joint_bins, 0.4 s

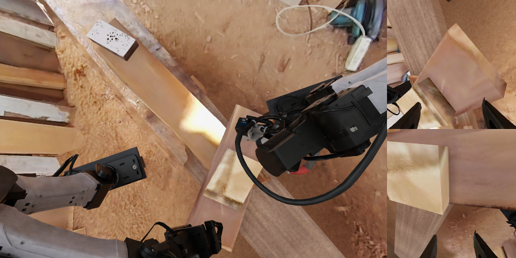R joints 105 58 45 -63 -10 59, -80 -135 117, -24 18 -95, 70 -65 -30, 43. L joints -139 77 50 -40 -14 44, -199 81 110, -13 -44 -89, -3 90 -44, 75. Camera 3 13 717, 6 2 -100, -33 -94 -4

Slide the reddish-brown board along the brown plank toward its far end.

161 132 130 119 156 153 118 123 157 162 94 136 165 205
